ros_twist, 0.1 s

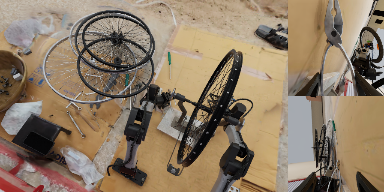R 620 -42 85, 48 85 -22, -7 -22 -97, 66. L 501 174 52, 57 -66 -48, 47 -22 85, 61. Camera 52 143 1040, 36 19 -91, 47 -88 0

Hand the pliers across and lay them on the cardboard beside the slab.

right_twist: {linear: {x: 0.055, y: 0.121, z: -0.027}, angular: {x: 0.39, y: 0.00, z: 0.00}}
right_gripper: {position: 0.065}
left_twist: {linear: {x: 0.134, y: -0.102, z: 0.012}, angular: {x: -0.40, y: -0.44, z: -0.43}}
left_gripper: {position: 0.020}
